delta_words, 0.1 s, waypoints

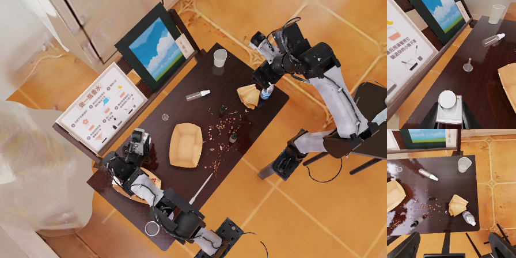R 221 927 463, -34 88 33, 69 -1 72, 92. L -186 1160 293, 21 43 88, 97 0 -23, 28. Camera 1230, 0 96 27, 100 0 0

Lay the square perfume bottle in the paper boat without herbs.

L right 3 up 37 near 2 tipnear 1 tipleft 4 close 28
